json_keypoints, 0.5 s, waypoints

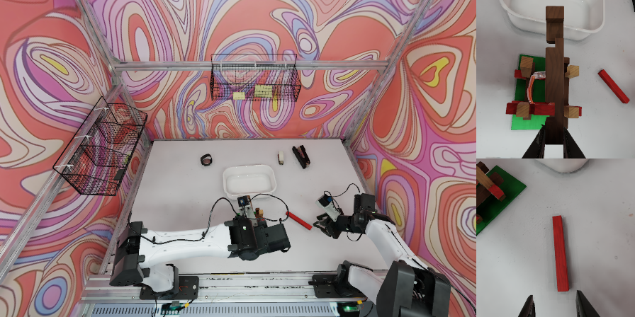R 213 -254 87, 38 59 -72, 71 -68 -18, 34. L 151 11 195, 61 -13 -78, 13 -96 26, 15. Camera -121 64 885, 64 0 -77, -1 -100 0
{"right": {"points": [167.6, -323.9, 172.9, 193.8, -235.3, 91.7, 232.2, -271.9, 82.1]}, "left": {"points": [78.3, 25.9, 289.1, 153.7, -6.1, 199.6, 149.1, 27.3, 190.7]}}

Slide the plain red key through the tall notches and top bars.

{"right": {"points": [152.1, -330.9, 144.2, 180.4, -252.7, 53.6, 221.6, -287.5, 52.6]}, "left": {"points": [71.6, 13.8, 269.2, 143.1, 3.9, 172.9, 141.4, 23.8, 171.6]}}
